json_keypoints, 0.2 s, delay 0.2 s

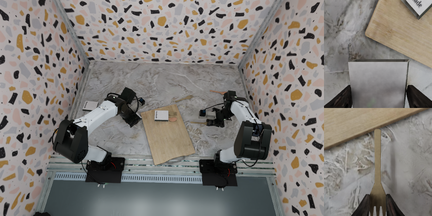R 230 -263 73, 3 41 -91, 100 -6 0, 25. L 240 174 88, 19 -17 -97, -72 -70 -1, 71. Camera -190 14 960, 50 -1 -87, 2 -100 2
{"right": {"points": [226.4, -312.0, 182.1, 207.6, -261.4, 72.6, 252.0, -264.1, 72.8]}, "left": {"points": [218.1, 195.1, 203.7, 207.7, 142.6, 87.0, 273.1, 206.3, 88.3]}}

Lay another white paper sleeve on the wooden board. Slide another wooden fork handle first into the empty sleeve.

{"right": {"points": [223.3, -271.8, 155.6, 204.4, -222.1, 47.0, 234.6, -220.8, 46.5]}, "left": {"points": [205.8, 72.3, 205.8, 171.9, 34.6, 89.7, 251.3, 52.2, 89.3]}}
